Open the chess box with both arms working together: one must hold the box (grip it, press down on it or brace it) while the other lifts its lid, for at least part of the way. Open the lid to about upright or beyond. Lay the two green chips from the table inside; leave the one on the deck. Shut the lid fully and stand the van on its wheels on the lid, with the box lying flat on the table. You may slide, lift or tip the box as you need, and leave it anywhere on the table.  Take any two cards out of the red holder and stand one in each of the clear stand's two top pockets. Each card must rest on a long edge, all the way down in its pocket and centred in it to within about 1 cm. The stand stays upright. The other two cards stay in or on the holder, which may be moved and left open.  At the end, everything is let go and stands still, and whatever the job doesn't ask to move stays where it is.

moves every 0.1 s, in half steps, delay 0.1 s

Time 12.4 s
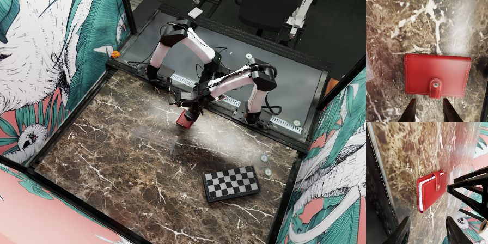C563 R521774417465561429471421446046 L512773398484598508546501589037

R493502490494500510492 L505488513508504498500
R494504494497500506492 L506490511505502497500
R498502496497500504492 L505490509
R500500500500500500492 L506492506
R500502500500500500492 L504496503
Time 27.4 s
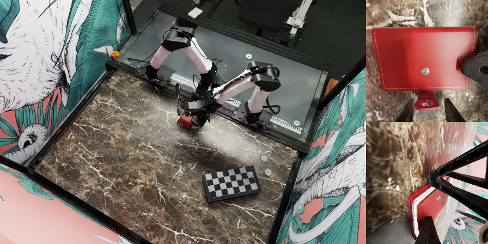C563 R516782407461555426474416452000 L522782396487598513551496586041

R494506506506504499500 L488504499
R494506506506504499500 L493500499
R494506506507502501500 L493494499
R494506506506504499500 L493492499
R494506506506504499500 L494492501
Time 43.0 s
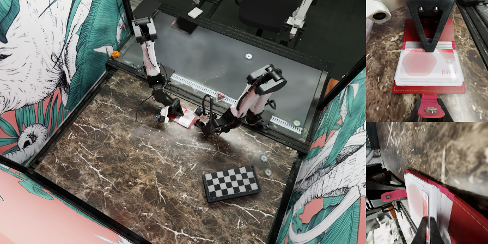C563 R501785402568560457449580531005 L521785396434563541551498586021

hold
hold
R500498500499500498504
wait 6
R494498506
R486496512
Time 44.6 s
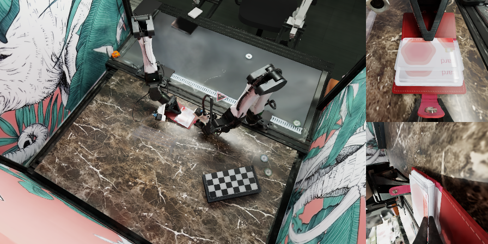C563 R497782404571556456452583528003 L521785396434563541551497586021

R454510538508500507500
R452514541509500509500
R453514543511500508504
R455514547511500508500
R457514548513500507500
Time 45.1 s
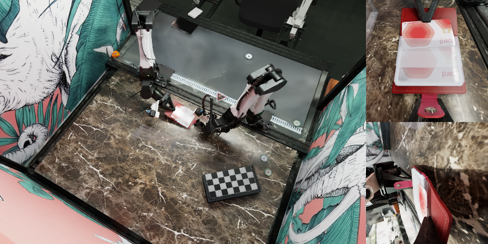C563 R489778407571554455452584526001 L521785396433562541551498586021

R464494546514498506500
R473468544515498503500
R479432516493486524500
R479414495473476544500
R474412480464470564500
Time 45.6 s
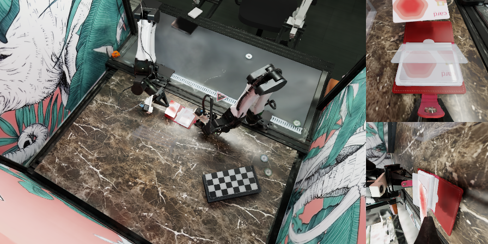C563 R481768407567556451446582520001 L522785396434563542551497586021

R466420475463472576500
R463426472467472583500
R455428470469474587500
R447440465472472592500
R443456460475470597500
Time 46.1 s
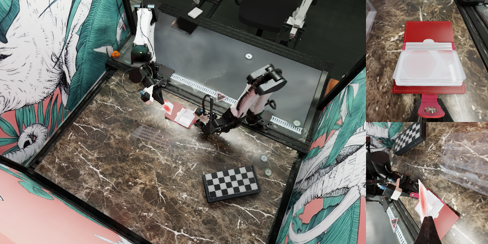C563 R478743396551562440416552482001 L522785396434563542551497586021

R440482459479470602500
R437496459480468603500
R434510456482466607500
R429512452484466610500
R429512447488466610500
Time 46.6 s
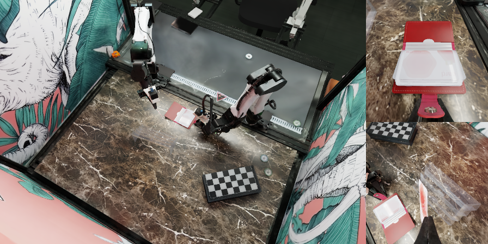C563 R471736383524572435411489455001 L522785396434563542551497586021

R428504441489464612500
R427496435492464613500
R426490433495464614500
R429494438501468608500
R432498443504472602500
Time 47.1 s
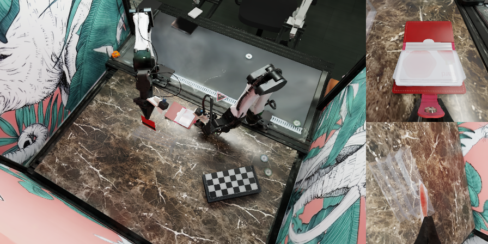C563 R463738371495575434450441437001 L522785396434563542551497586021

R447514465505482574500
R462526484505492547500
R472518499501500527500
R479518507502504517500
R482512509504504512500
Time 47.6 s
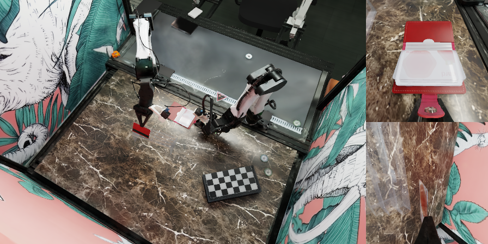C563 R459742366482572433474431433001 L522785396434563542551497586021

R484508508503506510500
R485510510505506509500
R486510512505506509500
R488510511505506509500
R491510509506504506500
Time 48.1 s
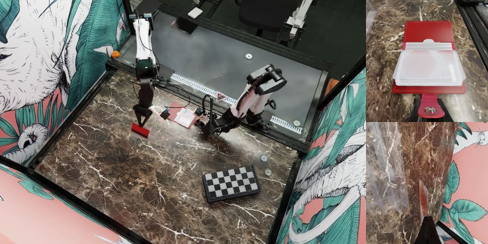C563 R458742366479571433475430433001 L522785396434563542551497586021

R495506507
R498504505
R500506504
R500504504
R502504504
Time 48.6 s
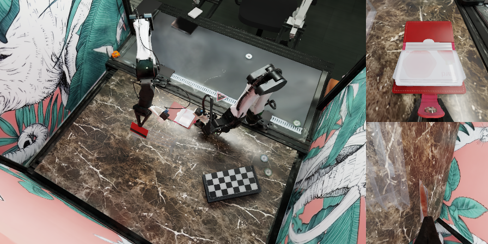C563 R456743367477571434476430433001 L522785396434563542551497586021

hold
hold
hold
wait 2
R501506502502498492500
R502514504506496486500
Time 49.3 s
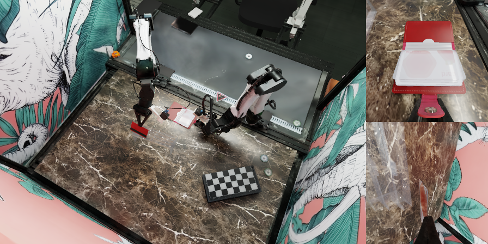C563 R457743367477572435476431432001 L522785396434563542551497586021

R504520507510496481500
R502522508513496477500
R503516505509498482500
R503504501504498486500
R505500497500500491500
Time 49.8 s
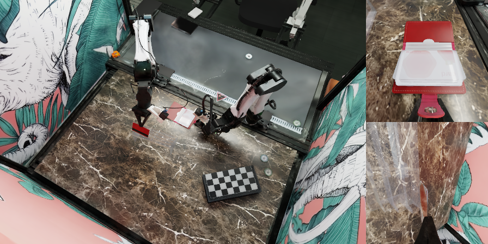C563 R457747369484578440472438427001 L522785396434563542551497586021

R502506495498500492500
R500514496497502495500
R497520495
R497526495
R495526491
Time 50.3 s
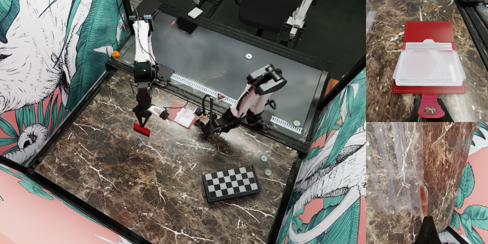C563 R458750370486579441472439426001 L522785396434563541551497586021

R496524488495502496500
R496522488495502496504
R496522488494502497500
R496522488494502497500
R496516488494502497500
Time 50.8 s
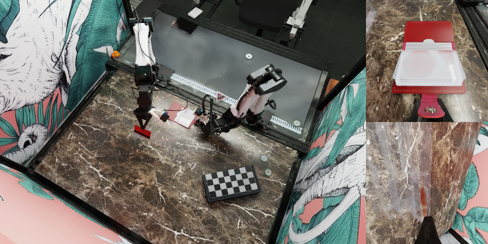C563 R458755370486579441472440425001 L522785396434563541551497586021

R496508488495502496500
R497502490495502496500
R495498491495502496500
R496498493495502496500
R496498493495502496500
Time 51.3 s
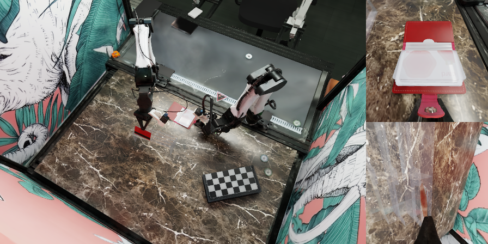C563 R458756369486579441472439426001 L522785396434563541551497586021

R499500494
hold
hold
hold
hold
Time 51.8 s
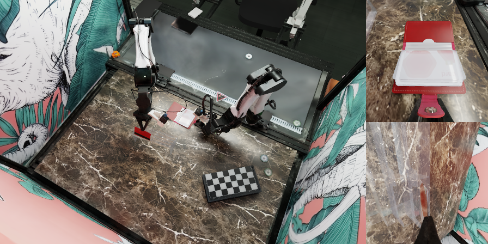C563 R457756368487578439470439427001 L522785396434563541551497586021

hold
R498500501501500502515
R498500501501500502515
R498500501501500502511
hold
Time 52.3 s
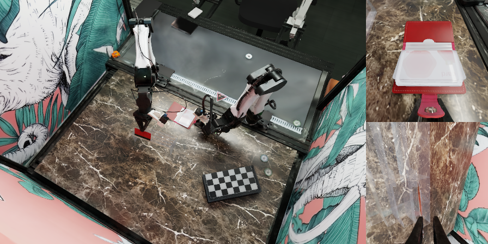C563 R457756368487578439470439427014 L522785396434563541551497586021

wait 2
R504478512
R509458520
R542438546497502504500
R572416564489506506500
R606418580486510507500
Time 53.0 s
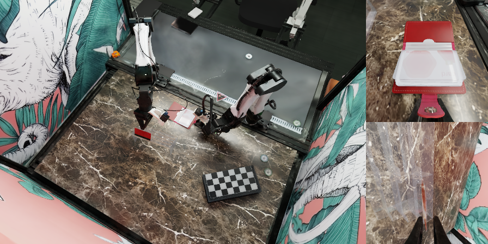C563 R460754371486579440471439426015 L522785396434563541551497586021

R611434590485516510500
R605462596489524513500
R596472596487530514500
R591478595482534514500
R585486588481536515500
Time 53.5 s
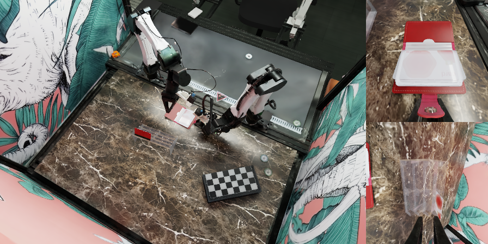C563 R490745388484573434476432431015 L522785396434563541551497586021

R582508586479536516500
R574522585477536517500
R563548575476532515500
R553566567478530514500
R540586554479526511500
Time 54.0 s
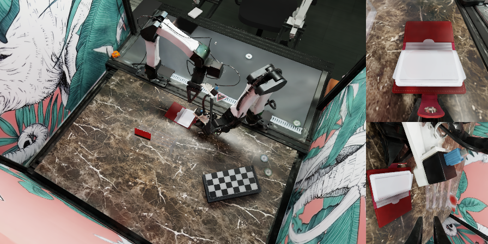C563 R516757407469566431475425439015 L522785396434563541551497586021

R540596545480520509500
R519588519480516506500
R506576499483510502500
R496548484484506499500
R487534480488502502500
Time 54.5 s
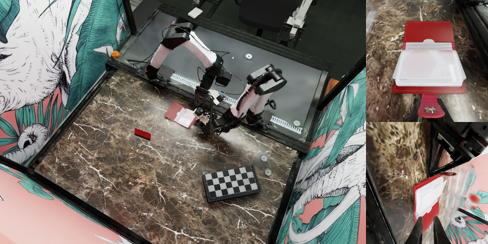C563 R521776412462561431472421445015 L522785396434563541551497586021

R486516482489500506500
R487502489491498509500
R487494493492498511500
R484490495494496514500
R483490498494496514500
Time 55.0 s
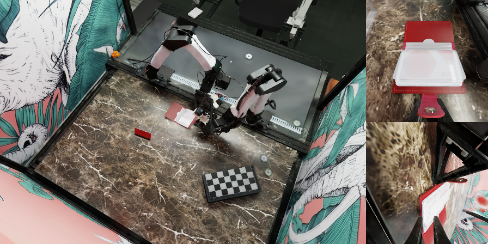C563 R522781410463561430467421448015 L522785396434563541551497586021

R481490499495498516500
R483492498497498515500
R487492500499498512500
R491492500499498507500
R496494500
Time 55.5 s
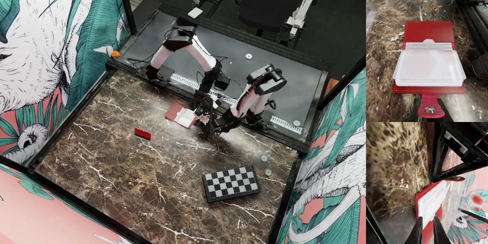C563 R520780410461557428472418450015 L522785396434563541551497586021

R498496501
hold
hold
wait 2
R503504496
R503508494
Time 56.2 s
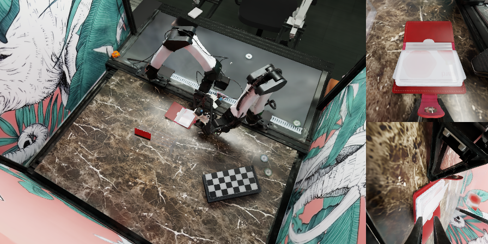C563 R519779410460557428474418450015 L522785396434563541551497586021

R504514491
R506518486
R501518481
R496516480
R495508482
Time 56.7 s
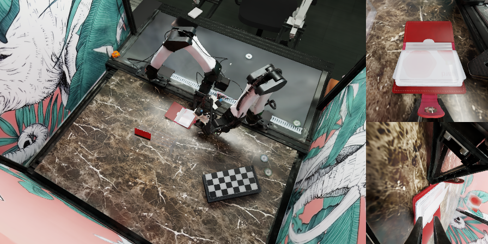C563 R519780408460557428474418449015 L522785396434563541551497586021

R498502488
R495492491
R492484493
R493484495497502495500
R498482492496502493500
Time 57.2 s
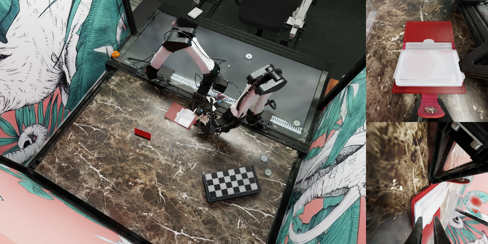C563 R517781408459557429476418448015 L521785395434563541551498586021

R502486492496502493500
R501488493496502493500
R501488493496502493500
R501488493496502493500
R502490492496502493500
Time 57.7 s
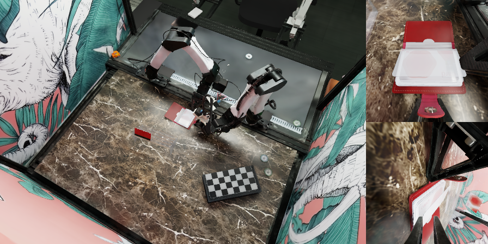C563 R517780408460557429475418448015 L521785395434563540551498586021

R502494492
R502496495 L502500504
R501498497 L502500504
L503500505
L502500504
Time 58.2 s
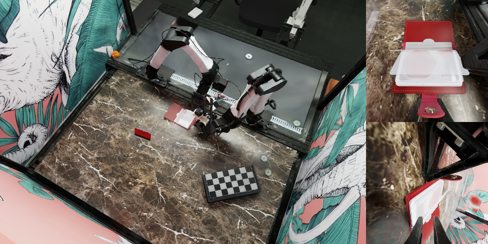C563 R517779407460557428473418449015 L521785395433563540550499587021

L502500504
L503500505
R488492504482524471500 L503500505
R476484510466546441500 L502500504
R466478513452566417500 L502500504
R461478516446576406500 L503500505
R458488520444582403500 L503500505
R455494522443586401500 L503500505
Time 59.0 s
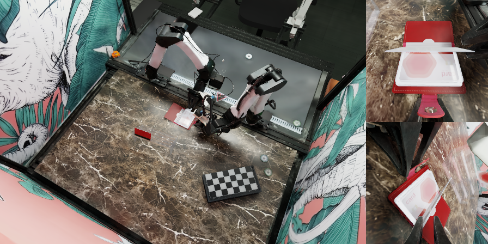C563 R511774408462557427432429481015 L522785395433563541550497586021

R456502528442586399500
R457508530441586398500 L498500496
R456518532446574390500 L497500495
R456526532447562383500 L497500495
R470528525463530395500 L497500495
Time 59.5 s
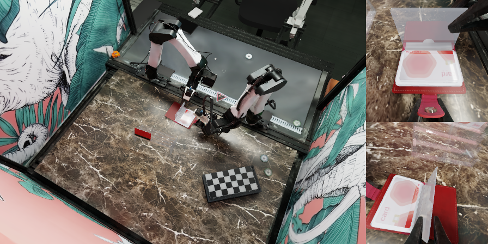C563 R498773412460555427409485539015 L522785396434562542551496586021

R497528515472502409500 L497500495
R515528508482482423500 L498500496
R525526505486470431500 L497500495
R538508516493472452500 L497500495
R546490528498478470500 L497500495
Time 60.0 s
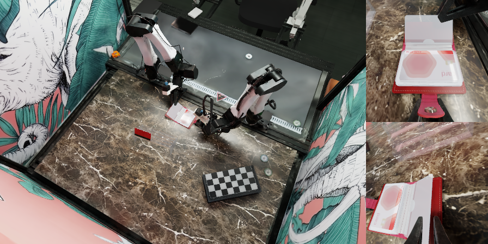C563 R487778417485556418416536540015 L522785396434562542552496586021

R551474536502484483500 L497500495
R536476547504490491500 L497500495
R536480517521480471500 L497500495
R544488488536466449500 L497500495
R538498469539458445500 L498500496
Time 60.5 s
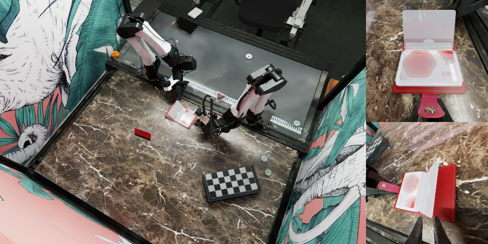C563 R493773420503557418421552533015 L522785396434562542552496586021

R553508476536446452500 L498500496
R569512486530436459500
R573504488527434456500
R568494471526430443500
R562486456528424429500
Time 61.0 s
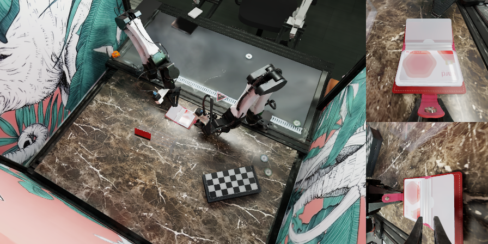C563 R490776411527568432435565540015 L522785396434563541551497586021

R564488459521428432500
R581472464506430434500
R581470478490440447500
R570486492484454461500
R556484500483466473500
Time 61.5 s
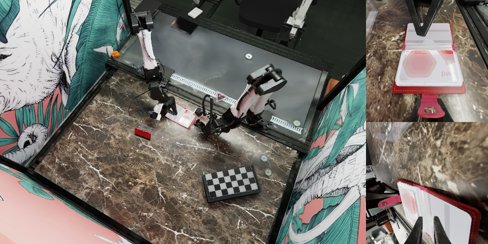C563 R492784403557569455446573542015 L522785395434563541551498586021

R544482502485474481500
R534480505490480485500
R531480504491482487500
R531482506493482486500
R531484506493482486500
